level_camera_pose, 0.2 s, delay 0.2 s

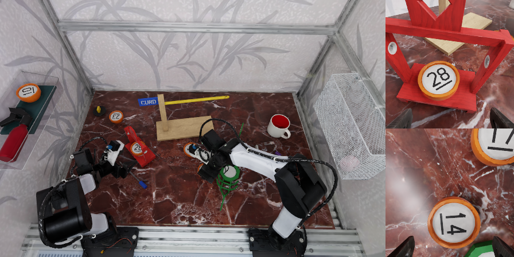R 69 883 404, -25 95 16, 53 0 85, 87. L -268 864 449, 60 44 67, 76 -5 -64, 83. Camera 945, 1 82 57, 100 -1 0
R517721351475595516553500585087 L433716362560544567576495436083

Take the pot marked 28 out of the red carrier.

R518717351474595516553500585088 L431716364568536564569499427083
